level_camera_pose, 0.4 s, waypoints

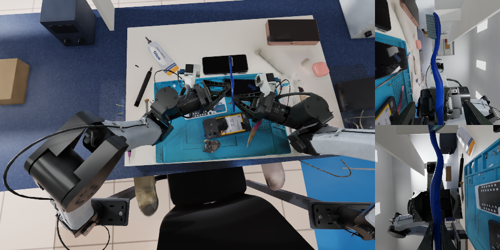R 141 483 184, -94 1 34, 0 100 -3, 10. L 106 481 211, 94 0 35, 1 -100 -4, 62. Camera 608, -1 98 22, 100 1 0
R535621296406501534500600497010 L527620303594500535501400496062

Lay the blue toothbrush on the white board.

R535620296406501534500600498000 L532619303594498534500400495063
